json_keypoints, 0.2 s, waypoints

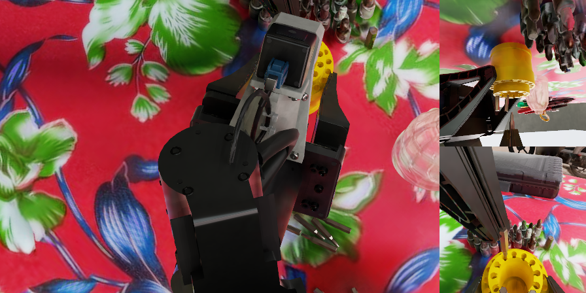R 286 164 36, 77 54 -35, 58 -82 2, 51. L 295 190 94, -1 -68 -74, 100 -3 1, 3. Camera 43 -74 833, 20 27 -94, 80 -60 0
{"right": {"points": [194.2, 99.7, 78.3, 265.8, 193.0, 35.6, 306.7, 135.3, 36.7]}, "left": {"points": [296.0, 270.7, 182.3, 306.0, 189.3, 93.9, 283.1, 189.9, 93.8]}}

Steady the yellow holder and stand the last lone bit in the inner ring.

{"right": {"points": [200.5, 100.0, 75.3, 276.2, 188.5, 32.7, 311.2, 137.2, 33.7]}, "left": {"points": [297.0, 272.1, 178.7, 304.7, 191.8, 89.3, 284.7, 191.9, 89.7]}}
